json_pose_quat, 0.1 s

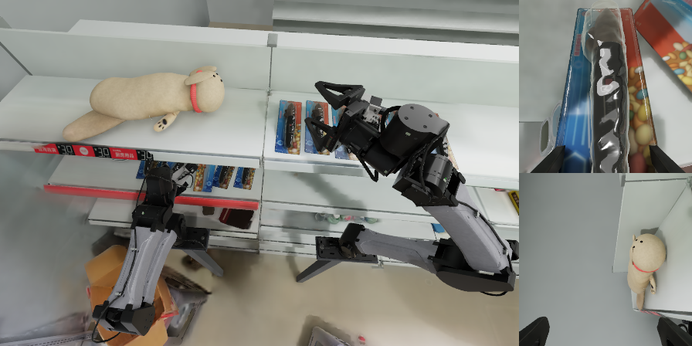R 176 -94 504, 72 69 0, -3 3 -100, 91. L 204 342 133, 85 24 -47, -27 -57 -77, 61. Camera -195 4 842, 51 3 -86, 7 -100 1
{"right": {"position": [0.176, -0.094, 0.504], "rotation": [0.657, -0.644, 0.292, -0.262], "gripper": 0.091}, "left": {"position": [0.204, 0.342, 0.133], "rotation": [0.322, -0.791, 0.332, -0.400], "gripper": 0.061}}

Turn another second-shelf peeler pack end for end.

{"right": {"gripper": 0.092}, "left": {"position": [0.200, 0.368, 0.128], "rotation": [0.323, -0.815, 0.289, -0.386], "gripper": 0.020}}
